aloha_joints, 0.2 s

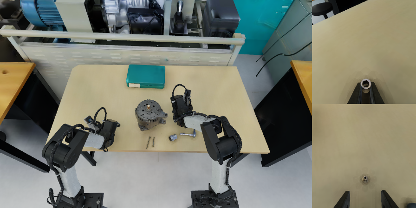R joints 22 115 65 5 32 28, 488 -213 57, 75 -28 -60, -35 -94 0, 41. L joints -22 110 40 12 -58 -49, 364 315 13, 58 68 -45, 73 -68 -8, 11. Camera -99 -23 948, 56 -2 -83, -2 -100 1
[-0.387, 1.924, 0.692, 0.216, -1.007, -0.854, 0.12, 0.380, 2.002, 1.142, 0.079, 0.564, 0.490, 0.44]

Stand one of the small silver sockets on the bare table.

[-0.406, 1.934, 0.673, 0.321, -1.035, -0.863, 0.00, 0.380, 2.002, 1.142, 0.079, 0.564, 0.490, 0.45]
